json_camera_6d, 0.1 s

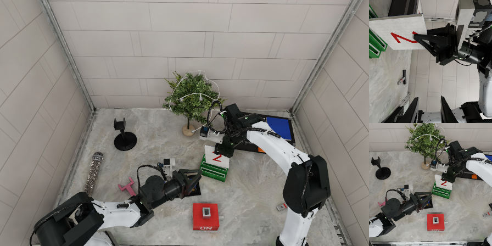R 135 118 901, -36 49 80, -34 72 -60, 9. L 50 188 789, 84 -36 40, 4 -70 -71, 30. Camera 922, 1 -65 -76
{"right": {"position": [0.135, 0.118, 0.901], "rotation": [0.866, 0.491, 0.094, -0.345, 0.723, -0.598], "gripper": 0.009}, "left": {"position": [0.050, 0.188, 0.789], "rotation": [-0.534, -0.619, 0.576, 0.040, -0.699, -0.714], "gripper": 0.030}}

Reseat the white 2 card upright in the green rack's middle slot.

{"right": {"position": [0.134, 0.121, 0.904], "rotation": [0.866, 0.491, 0.093, -0.344, 0.720, -0.603], "gripper": 0.000}, "left": {"position": [0.050, 0.188, 0.789], "rotation": [-0.534, -0.618, 0.577, 0.040, -0.700, -0.713], "gripper": 0.031}}
